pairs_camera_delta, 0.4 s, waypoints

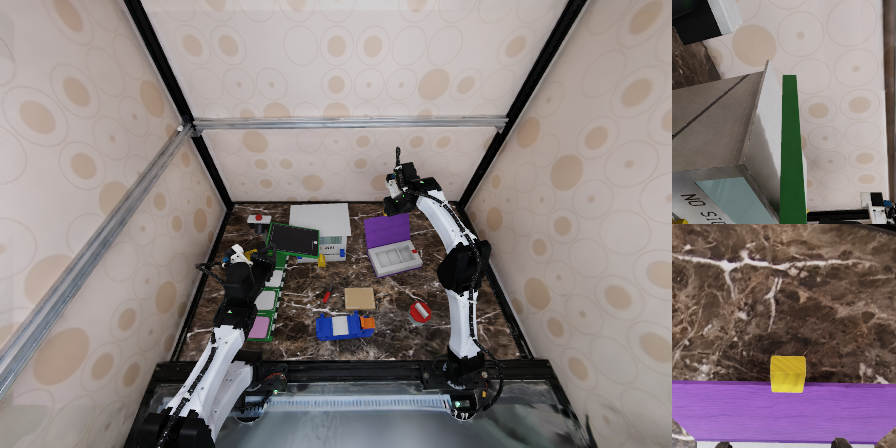R 211 -55 950, -15 20 97, 96 -20 18, 43. L -200 77 781, 21 -64 73, 27 -69 -68, 9. Camera 887, 0 -64 -76

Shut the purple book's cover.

R: position x=+0 y=-4 z=+8 rotation rx=+1.5 ry=+0.8 rz=+0.7 grip=+1 | L: position x=-22 y=+42 z=-41 rotation rx=-3.8 ry=-18.0 rz=+11.0 grip=-9
